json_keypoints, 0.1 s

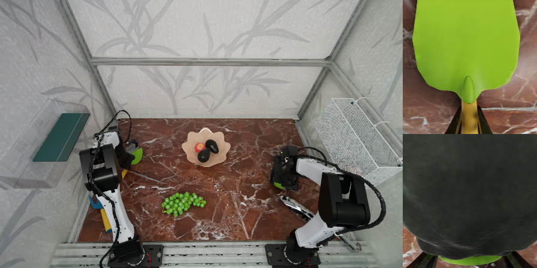R 287 -330 17, 11 -5 -99, -36 -93 0, 75. L 383 424 16, -2 0 -100, -34 -94 1, 18. Camera -124 65 893, 64 -2 -77, -1 -100 1
{"right": {"points": [274.0, -324.0, 136.1, 304.5, -285.4, 16.8, 270.1, -373.9, 17.1]}, "left": {"points": [385.6, 424.8, 136.0, 376.3, 406.5, 16.2, 389.3, 442.5, 15.8]}}

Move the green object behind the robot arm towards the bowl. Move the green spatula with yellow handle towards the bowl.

{"right": {"points": [274.0, -324.1, 135.8, 297.0, -304.5, 16.6, 277.5, -354.7, 16.8]}, "left": {"points": [385.0, 423.9, 137.7, 379.7, 414.3, 17.8, 386.5, 433.1, 17.7]}}
